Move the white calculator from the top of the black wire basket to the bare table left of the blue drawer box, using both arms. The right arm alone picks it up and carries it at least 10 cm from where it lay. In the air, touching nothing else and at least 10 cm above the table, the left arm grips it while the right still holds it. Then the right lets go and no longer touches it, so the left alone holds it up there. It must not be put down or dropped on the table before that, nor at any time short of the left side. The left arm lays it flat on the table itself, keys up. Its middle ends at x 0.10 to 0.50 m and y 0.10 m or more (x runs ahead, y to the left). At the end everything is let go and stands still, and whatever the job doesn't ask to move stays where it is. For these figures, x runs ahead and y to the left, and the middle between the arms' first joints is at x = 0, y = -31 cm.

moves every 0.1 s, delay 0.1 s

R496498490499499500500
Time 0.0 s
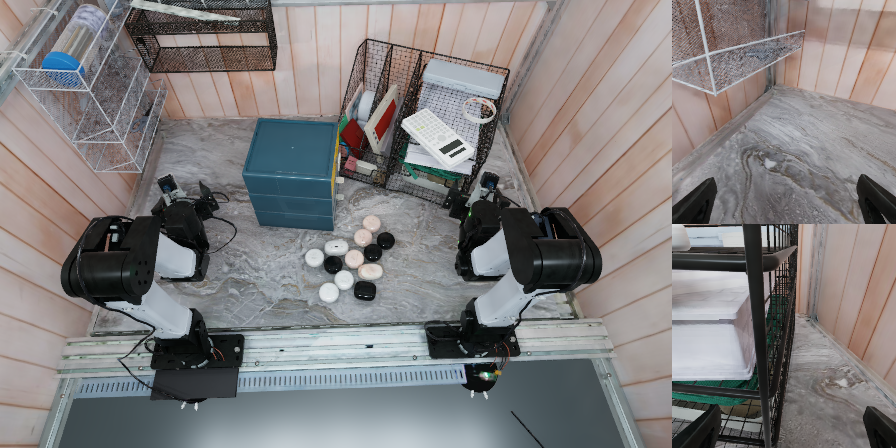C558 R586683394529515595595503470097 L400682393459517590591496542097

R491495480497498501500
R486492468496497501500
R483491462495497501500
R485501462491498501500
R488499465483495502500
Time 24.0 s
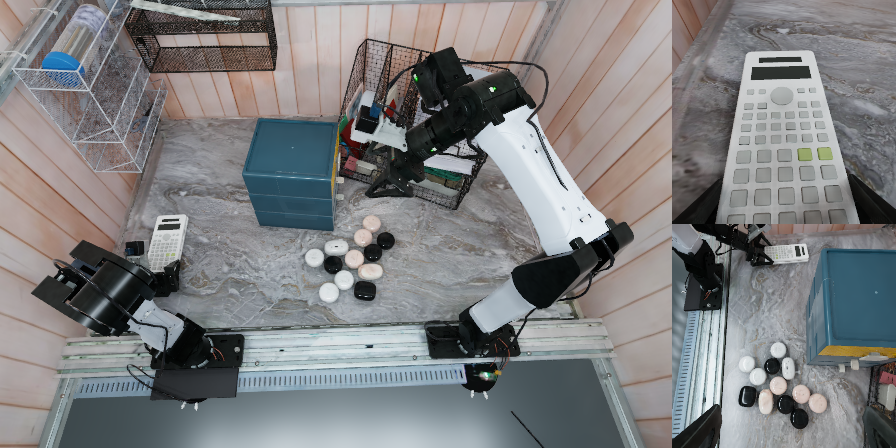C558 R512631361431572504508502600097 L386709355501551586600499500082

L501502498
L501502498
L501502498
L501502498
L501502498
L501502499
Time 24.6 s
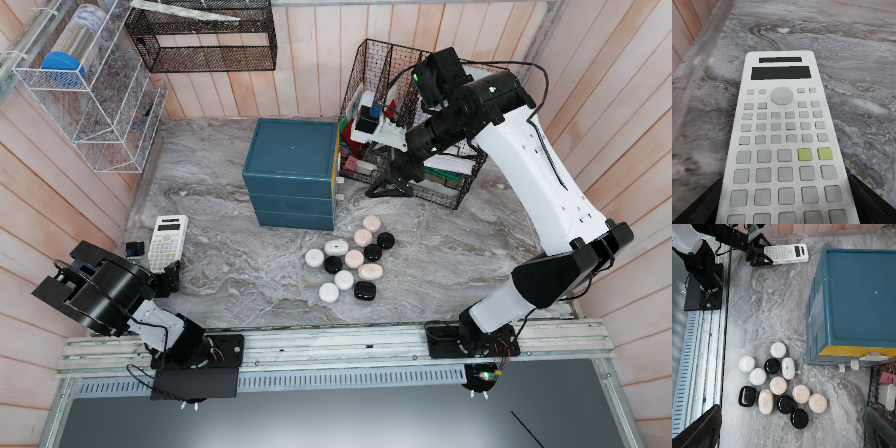C558 R512631361431572504508502600097 L386709354500551586600500500082

L501502499
L501502499
hold
hold
hold
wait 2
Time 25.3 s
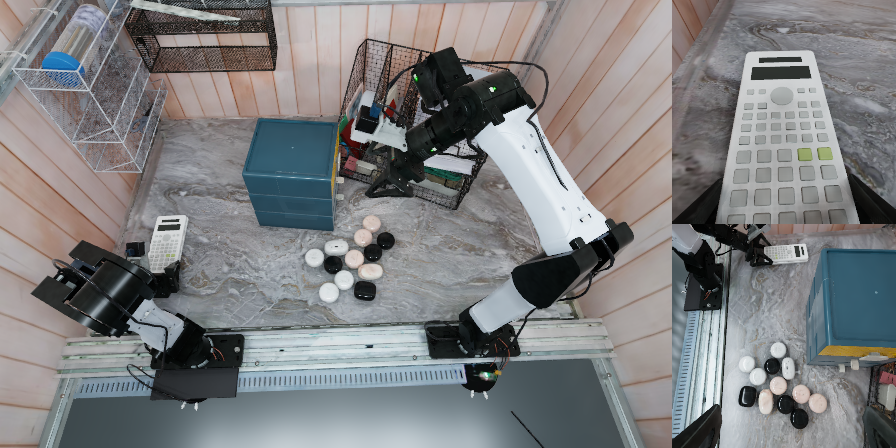C558 R512631361431572504508502600097 L386709354500551586600500500082

hold
L501501500499499499517
L501501500499499499517
L501501499499499499515
hold
L498499501
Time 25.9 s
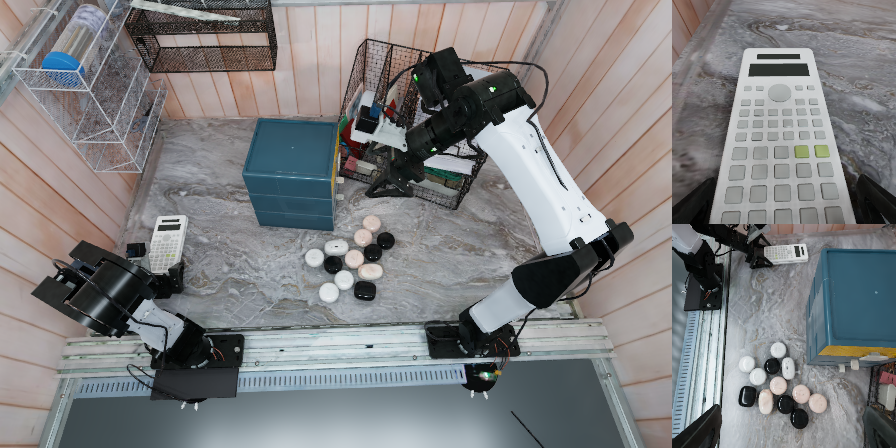C558 R512631361431572504508502600097 L387710354501551586600499500097

L499499501
L499489499
L499479496
L500461494
L501449493
L504450492
L511458490498503495500
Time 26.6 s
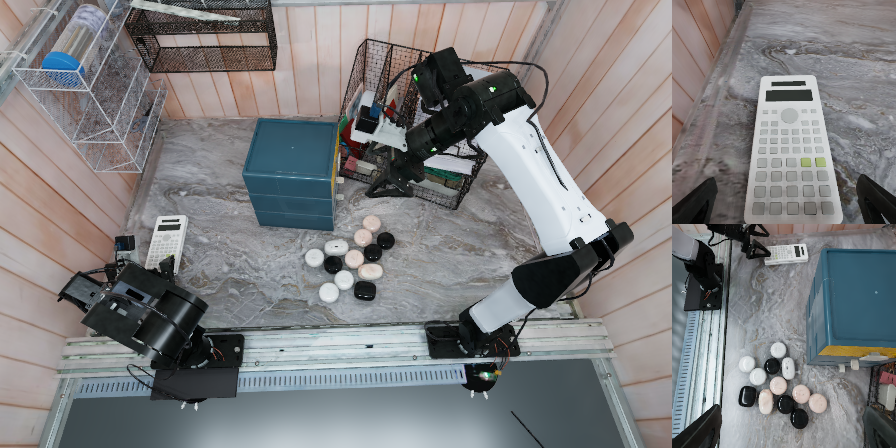C558 R512631361431572504508502600097 L385699353495550586600504503097

L515479492498504492500
L514490496499505493500
L511496499501505495500
L506493502502504499500
L501489504504504502500
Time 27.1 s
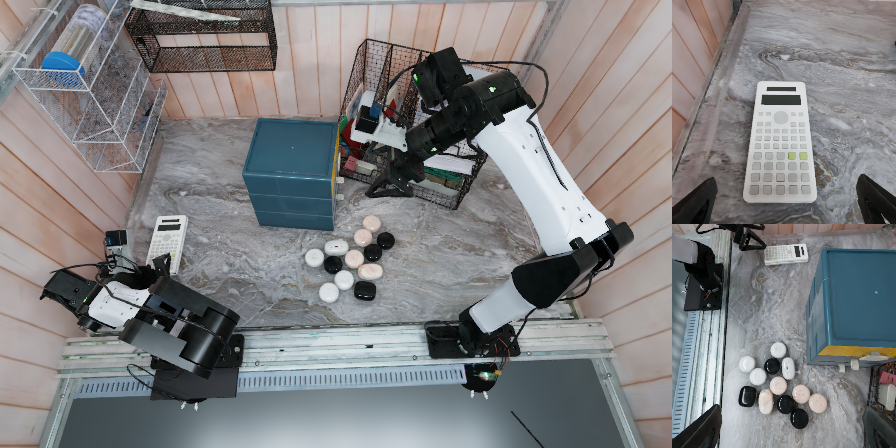C558 R512631361431572504508502600097 L387690350498554584600499504097

L499488504504504504500
L498489504504503503500
L498492503503502503500
L499496502
hold
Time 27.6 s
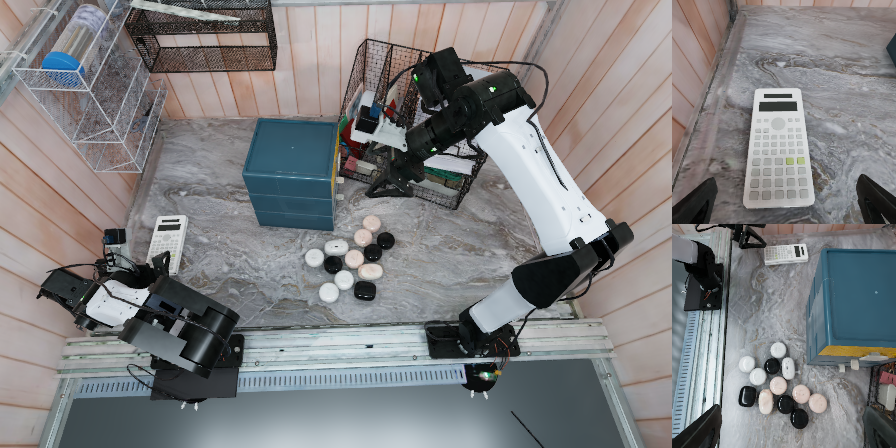C558 R512631361431572504508502600097 L388688350500552585600499500097

hold
hold
hold
hold
hold
hold
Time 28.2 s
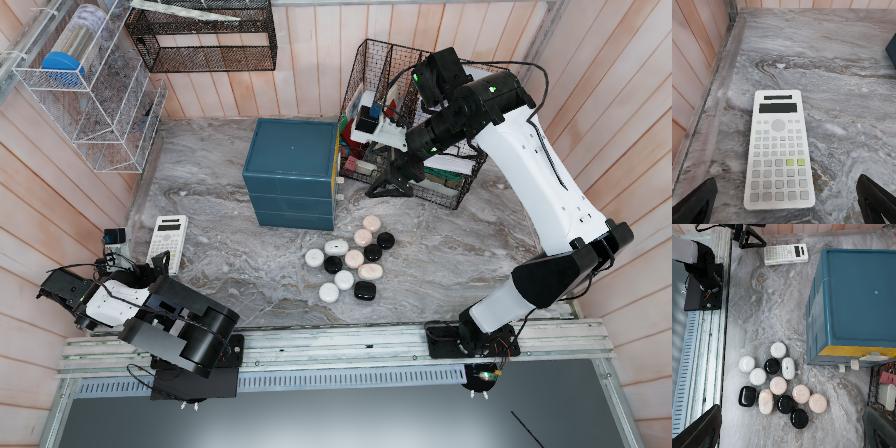C558 R512631361431572504508502600097 L388688350500552586600500500097

hold
hold
hold
hold
hold
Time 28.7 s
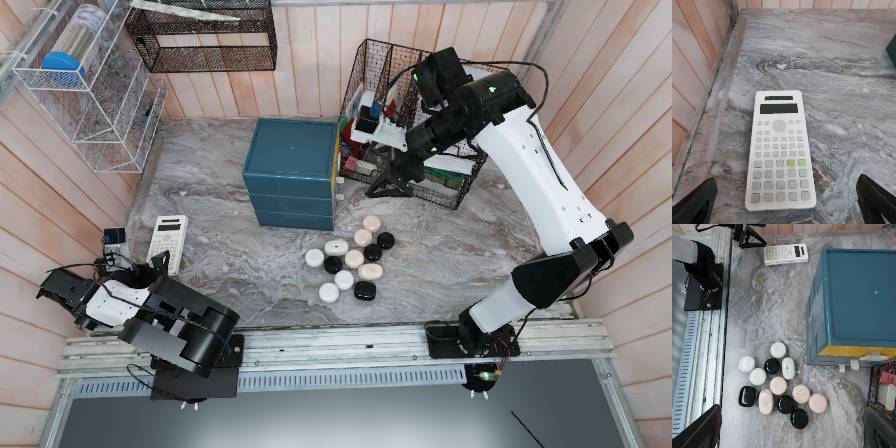C558 R512631361431572504508502600097 L388688351500551586600500500097

hold
hold
hold
hold
hold
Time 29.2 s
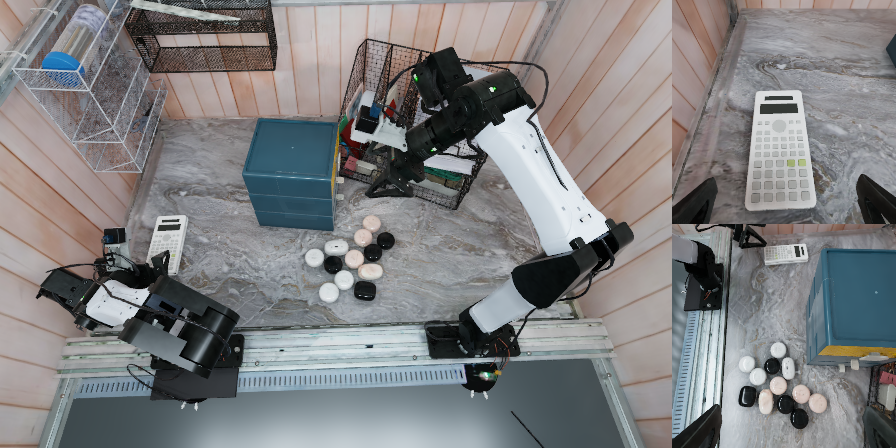C558 R512631361431572504508502600097 L388688351500551586600500500097

done
